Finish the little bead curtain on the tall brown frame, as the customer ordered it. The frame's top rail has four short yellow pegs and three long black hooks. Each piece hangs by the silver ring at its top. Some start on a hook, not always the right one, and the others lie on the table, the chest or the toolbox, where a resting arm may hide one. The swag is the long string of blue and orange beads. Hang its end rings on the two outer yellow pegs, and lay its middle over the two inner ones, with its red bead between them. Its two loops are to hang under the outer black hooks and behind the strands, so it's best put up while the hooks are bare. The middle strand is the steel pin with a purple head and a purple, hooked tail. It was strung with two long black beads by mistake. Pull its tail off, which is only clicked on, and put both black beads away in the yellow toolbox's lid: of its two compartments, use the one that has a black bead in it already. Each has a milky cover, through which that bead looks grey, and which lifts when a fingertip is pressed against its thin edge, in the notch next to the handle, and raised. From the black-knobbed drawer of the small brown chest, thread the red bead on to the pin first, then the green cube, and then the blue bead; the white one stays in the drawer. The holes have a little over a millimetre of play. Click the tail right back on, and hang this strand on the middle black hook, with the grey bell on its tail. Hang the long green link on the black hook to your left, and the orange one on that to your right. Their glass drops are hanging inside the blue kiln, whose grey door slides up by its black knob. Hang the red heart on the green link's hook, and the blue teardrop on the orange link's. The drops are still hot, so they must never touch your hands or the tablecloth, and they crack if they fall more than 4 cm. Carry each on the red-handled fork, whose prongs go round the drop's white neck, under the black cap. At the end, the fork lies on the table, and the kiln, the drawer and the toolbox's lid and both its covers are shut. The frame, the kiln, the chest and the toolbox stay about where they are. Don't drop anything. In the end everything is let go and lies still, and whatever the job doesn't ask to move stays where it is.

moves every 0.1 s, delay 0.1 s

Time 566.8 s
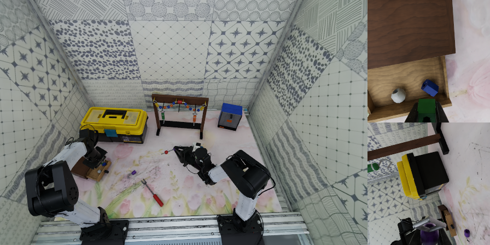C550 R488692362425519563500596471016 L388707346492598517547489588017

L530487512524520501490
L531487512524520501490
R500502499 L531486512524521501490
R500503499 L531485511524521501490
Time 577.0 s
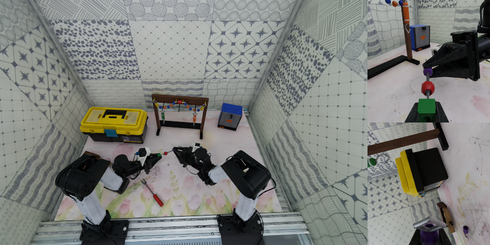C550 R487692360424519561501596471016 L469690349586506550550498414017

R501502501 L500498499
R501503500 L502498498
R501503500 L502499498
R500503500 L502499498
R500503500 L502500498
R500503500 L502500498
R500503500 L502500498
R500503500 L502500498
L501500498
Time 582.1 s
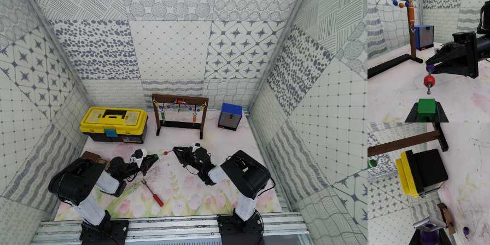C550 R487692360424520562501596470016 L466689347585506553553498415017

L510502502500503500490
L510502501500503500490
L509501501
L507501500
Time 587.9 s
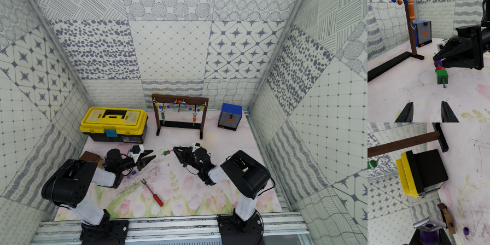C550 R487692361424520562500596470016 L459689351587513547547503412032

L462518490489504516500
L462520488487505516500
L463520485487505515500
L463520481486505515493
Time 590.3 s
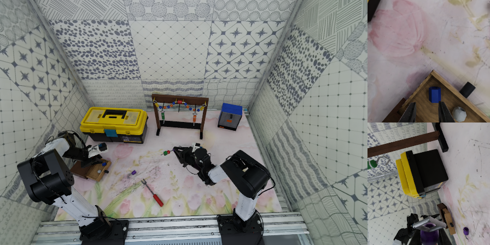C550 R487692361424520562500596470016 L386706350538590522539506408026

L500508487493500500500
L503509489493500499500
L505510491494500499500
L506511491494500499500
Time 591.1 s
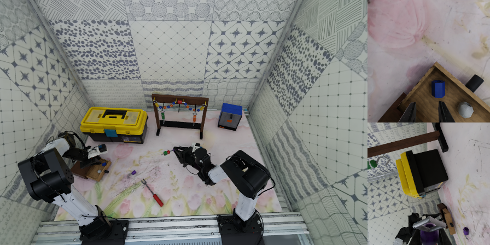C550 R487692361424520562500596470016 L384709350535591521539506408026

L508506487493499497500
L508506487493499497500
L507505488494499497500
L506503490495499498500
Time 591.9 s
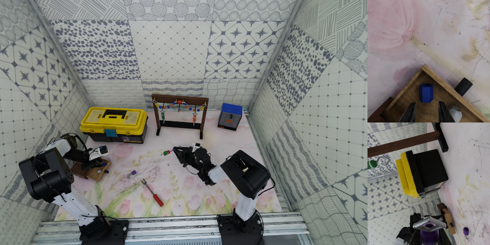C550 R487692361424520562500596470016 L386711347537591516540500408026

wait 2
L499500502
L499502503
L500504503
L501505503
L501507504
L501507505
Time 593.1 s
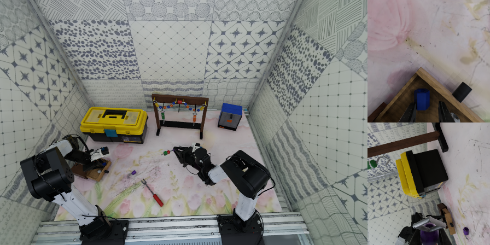C550 R487692361424520562500596470016 L387714346538591514540498408026

L501508507
L500505507
L499503507
L499502506
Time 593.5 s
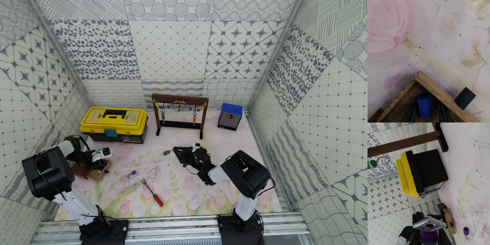C550 R487692361424520562500596470016 L388716346538591514540498408026

L499502506
L499502505
L499501504
L500500503
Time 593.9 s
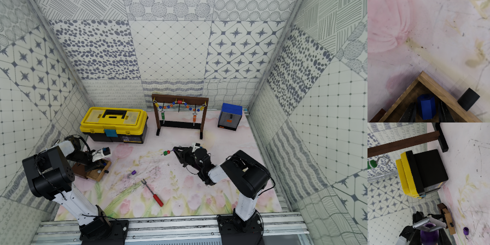C550 R487692361424520562500596470016 L388716347538591515540499408026

L500500502
hold
hold
L501500500500500500493
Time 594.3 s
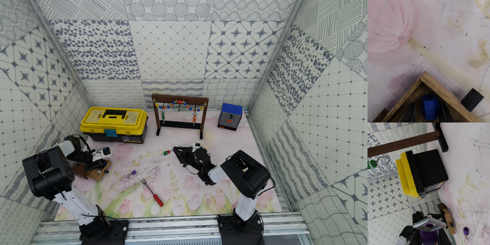C550 R487692361424520562500596470016 L387716348537591516540500408026

L501499500500500500493
L501499500500500500486
L500499500500500500488
L500500500500500500489
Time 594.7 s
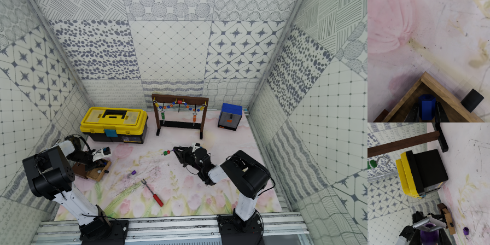C550 R487692361424520562500596470016 L388716348537591516540500408018

L500499500500500500493
L500500500500500500493
L500500500500500500493
hold
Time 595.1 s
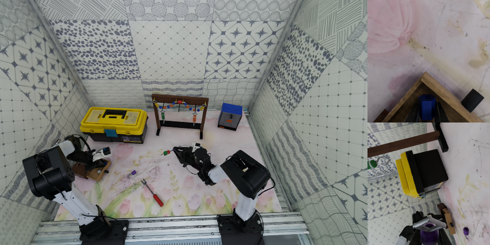C550 R487692361424520562500596470016 L388716348537591516540500408017

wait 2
L500495500
L500490500
L500481500
L500473500
L513466500501499501490
L528462499501498502490
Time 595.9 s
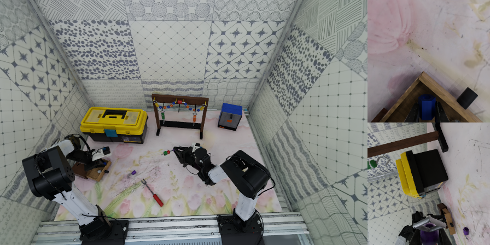C550 R487692361424520562500596470016 L388714347538591515540498408017

L540465496500497503490
L544474492499496502490
L541483490497494502490
L537486491497493503490
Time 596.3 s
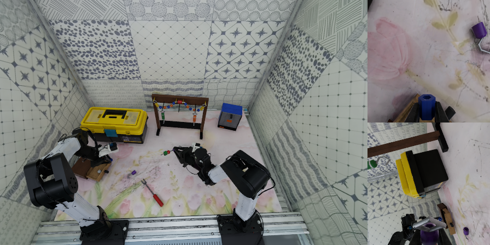C550 R487692361424520562500596470016 L402704348537591516539500408017

L535485494498492504490
L534484496500492505490
L534484498501492505490
L534484499501491505490
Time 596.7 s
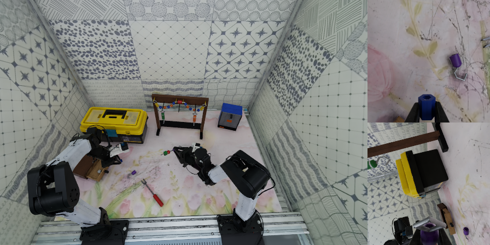C550 R487692361424520562500596470016 L416701345536592513541497409017

L533485500501491505490
L533484500501491505490
L533484500502490505490
L533483502503490505490
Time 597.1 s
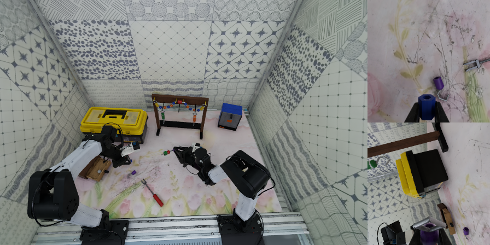C550 R487692361424520562500596470016 L431698343534594511543495410017

L533480504504490505490
L533478507505490504490
L534476509506490504490
L535477509505490503490
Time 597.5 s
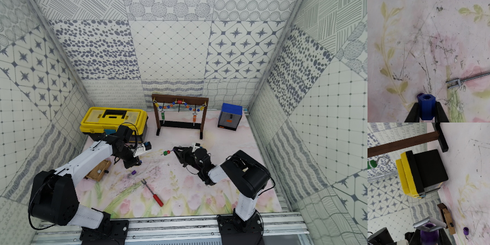C550 R487692361424520562500596470016 L444695341530595510546495411017

L533479508504491504490
L528483508503491504490
L515489508503492503490
L512492510503493503490
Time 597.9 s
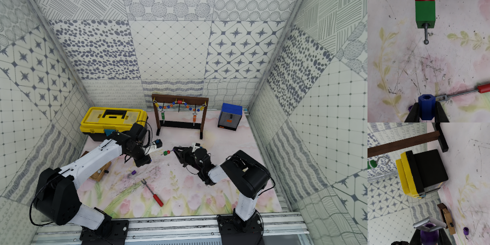C550 R487692361424520562500596470016 L457690341528595512549497413017

L511493512503495503490
L514492515504496503490
L514491514505498502490
L507492512505497501490
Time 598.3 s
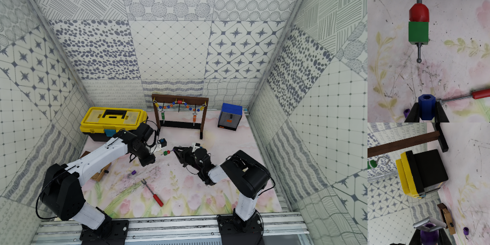C550 R487692361424520562500596470016 L462690342526596511551496414017

L505492513505498501490
L504494514505499501490
L507494515505500501490
L508494515505500501490
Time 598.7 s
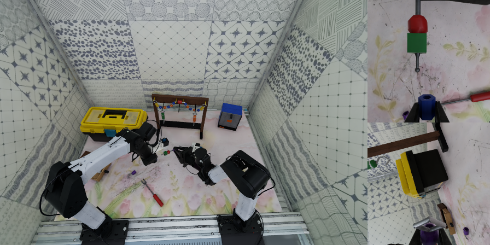C550 R487692361424520562500596470016 L463690342525596510552496415017

L509494515505500501490
L506493514505500501490
L503493512505499501490
L501493511505499501490
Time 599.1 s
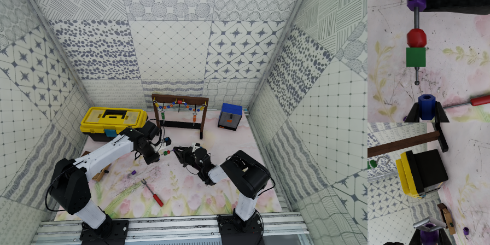C550 R487692361424520562500596470016 L466690344525596510551495414017

L500493511505499501490
L500492511506499500490
L500493511506499500490
L500494509505499500490
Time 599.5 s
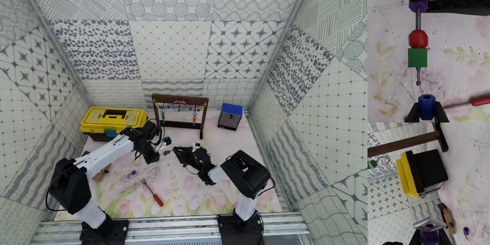C550 R487692361424520562500596470016 L466690344525596510551496414017

L501494508504500500490
L501495507503500499490
L501497504
hold
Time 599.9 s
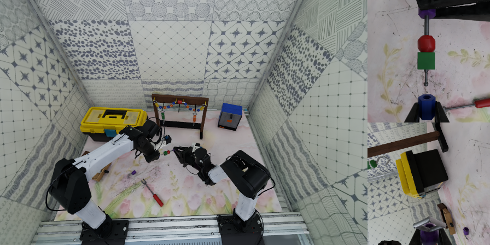C550 R487692361424520562500596470016 L466688346524596514551499414017

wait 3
L502502500
L504503501
L505503502500501501490
L506504503
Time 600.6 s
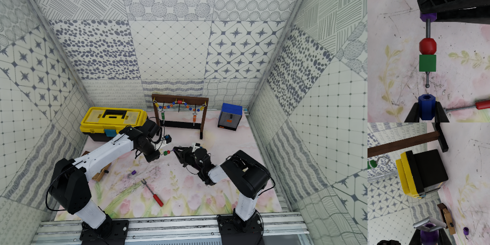C550 R487692361424520562500596470016 L466688347525596515551500414017

L507503503
L507502503499501500490
L507501503
L507502502499501500490
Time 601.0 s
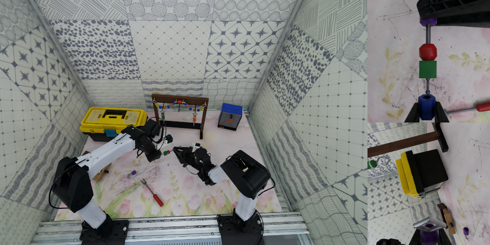C550 R487692361424520562500596470016 L467689348524596514551500414017

L507503501
L508502501499502500490
L507501501
L505500501
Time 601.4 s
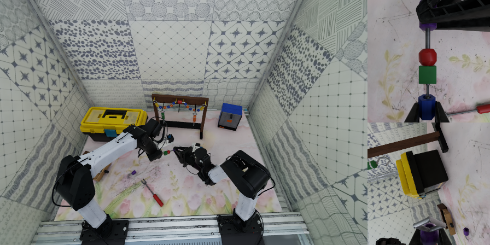C550 R488692361424520562500596471016 L469690348524596514550500414017

L504500500
L503500500
L503500500
L503500500
L503500500
L502501500
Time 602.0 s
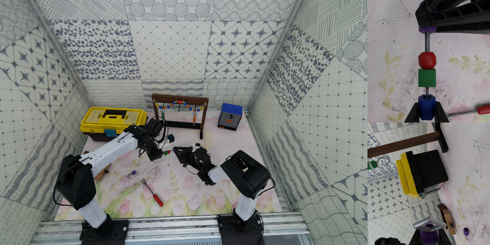C550 R488692361424520562500596471016 L469690349524596514550500413017

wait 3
L504501501
L508501503
L510502504
L511502504
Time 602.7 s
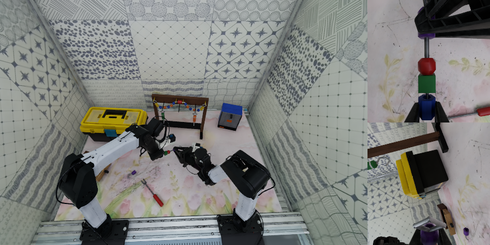C550 R488692361424520562500596471016 L471690350525596513549500413017

L509501504
L509501504
L507501503
L506501502
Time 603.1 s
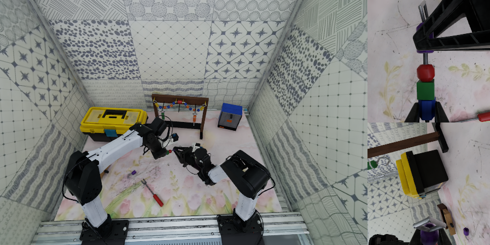C550 R488692361424520562500596471016 L474690351525596513548500412017

L506501502500497499490
L506501502
L504501502
L503500501
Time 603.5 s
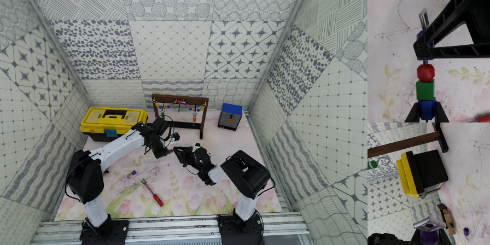C550 R488692361424520562500596471016 L476691352525596513548499412017

L502500500
hold
hold
hold
L501500500500499500514
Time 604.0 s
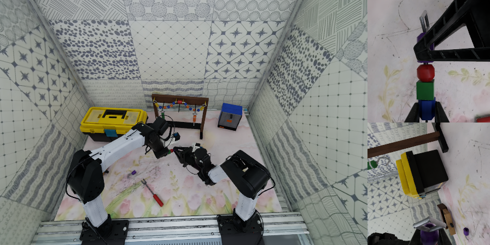C550 R488692361424520562500596471016 L476691352526596513549499413017

L501500500500500500509
L501500500500500500506
hold
hold
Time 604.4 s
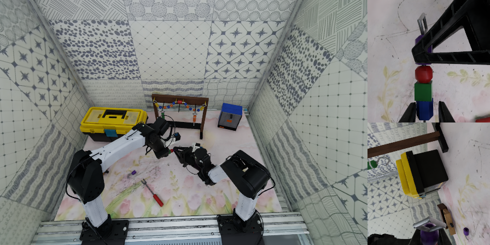C550 R488692361424520562500596471016 L477691352526596514549499413026

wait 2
L493487499500499501506
L487473498500499501506
L473473493500497501507
L460478486500496501500
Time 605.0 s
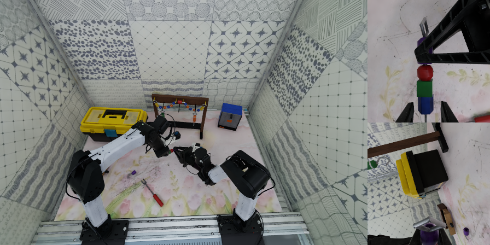C550 R488692361424520562500596471016 L477687353526595514549499413032

L459486484499495501500
L456493482499495501500
L457500482499496501500
L460503483499496501500
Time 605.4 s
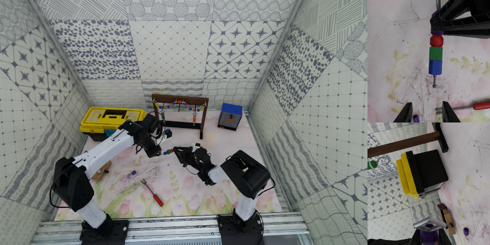C550 R488692361424520562500596471016 L466683349525596516555500417034

L461506485500496500500
L463510486501496499500
L467512486501497499500
L468516488502496499500
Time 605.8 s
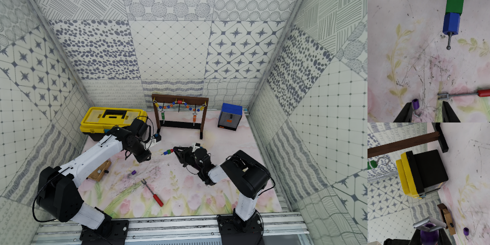C550 R488692361424520562500596471016 L453686344522596516561499421034

L470520490503496498500
L469523490503496498500
L470526491503496498500
L473526493504496498500
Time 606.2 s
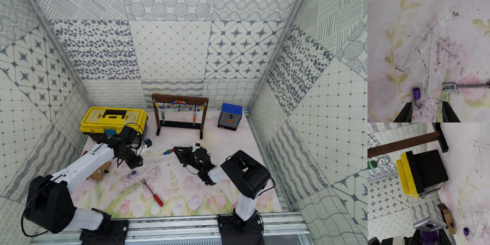C550 R488692361424520562500596471016 L443694340521596517567498426034

L476525494504497498500
L484517496504498498500
L488513498504499498500
L489511498504500498500
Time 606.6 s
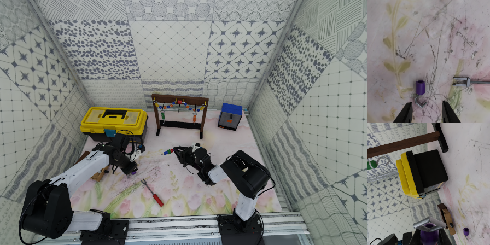C550 R488692361424520562500596471016 L435702338520596518571498430034

L488512496503499499500
L488511495
L491508495502500499500
L492506495
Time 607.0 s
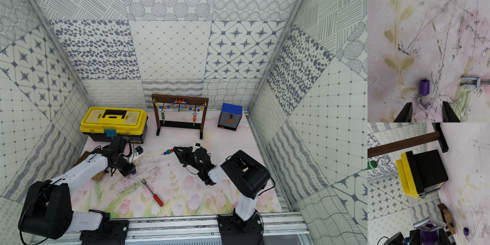C550 R488692361424520562500596471016 L432706337520596520573499432034

L493506495502500499500
L493506494
L493507494
L493505494502500499500
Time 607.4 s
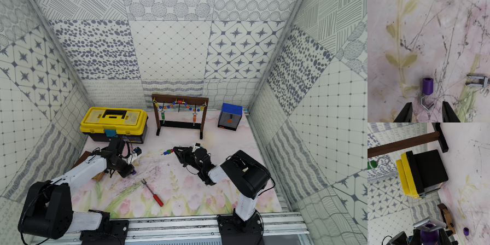C550 R488692361424520562500596471016 L430709337520596521574499433034

L495503494
L497501495
L499500495
L499501495
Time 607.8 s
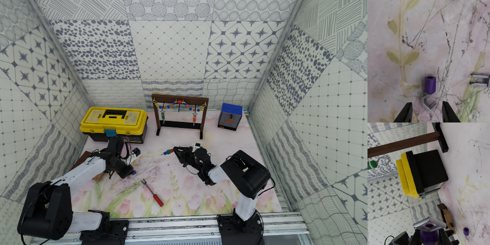C550 R488692361424520562500596471016 L429710337520596522575500433034

L499501494
L498501494
L498500495
L499500497
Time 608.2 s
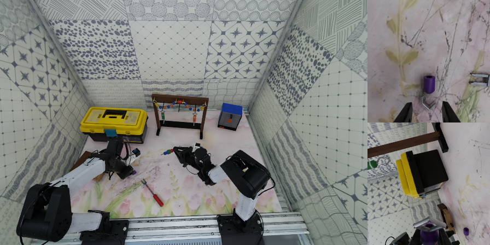C550 R488692361424520562500596471016 L429710336520595522574500433034

L500500498
L500501498
hold
hold
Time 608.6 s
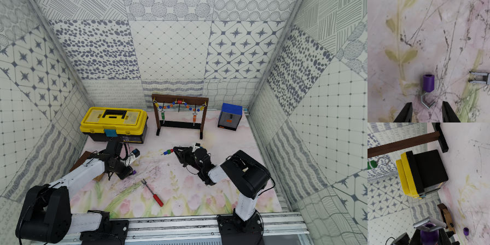C550 R488692361424520562500596471016 L429710336521595523574500432034

hold
L503508501500501501500
L506515502
L508520504500502501500
L507519505
L506516507
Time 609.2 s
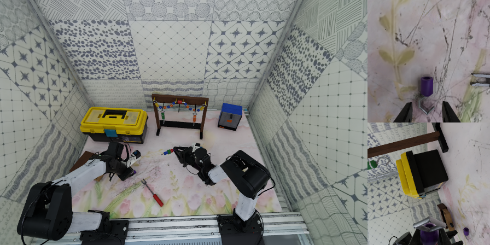C550 R488692361424520562500596471016 L429713335521595522573500432034

L505513507
L505512506
L504513505
L504513505500500502500
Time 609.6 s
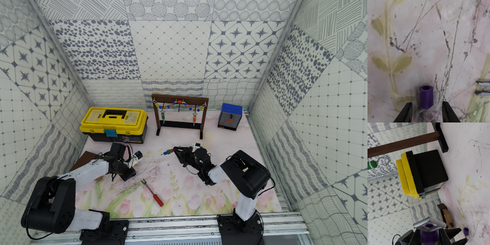C550 R488692361424520562500596471016 L431717337521595522572500431034

L503513505
L503510503
L501507502
L501505502
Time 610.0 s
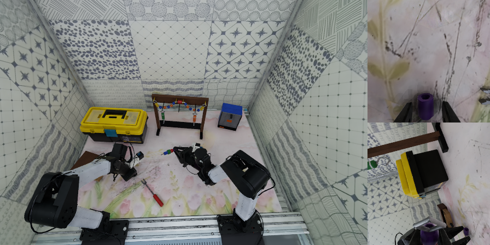C550 R488692361424520562500596471016 L431719337521595522572500430034

L500505502
L500505501
L500506500499499502493
L500504500500499502493
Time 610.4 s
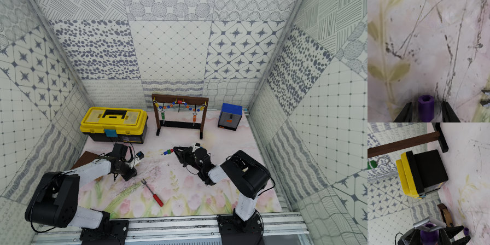C550 R488692361424520562500596471016 L432719338521595523572501430033

L500502501500499501486
L499501500500499500486
L499501500500499500486
L500501500500500500490
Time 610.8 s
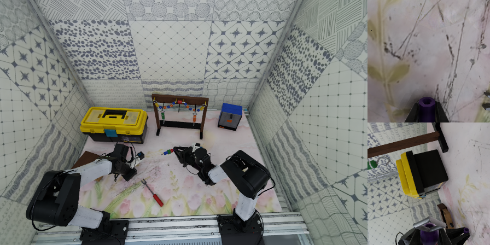C550 R488692361424520562500596471016 L432720338520595523572501431017

L500501500500500500493
L500500500500500500494
hold
hold
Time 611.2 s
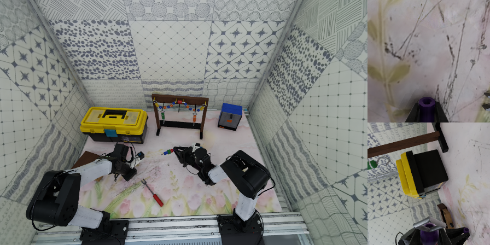C550 R488692361424520562500596471016 L432720338520595523572501431016

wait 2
L501487500
L502473500
L514461502499504501490
L526451506499506502490
L538450506497509503490
L541453502494509505490
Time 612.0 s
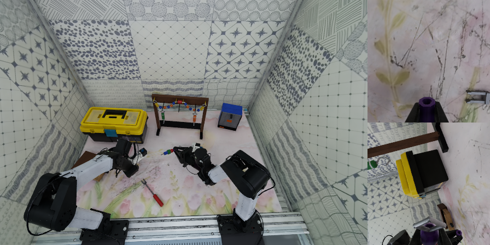C550 R488692361424520562500596471016 L437710340520596522568502427016

L540458498492509507490
L537462496490508508490
L533465495491507507490
L529468496492506507490
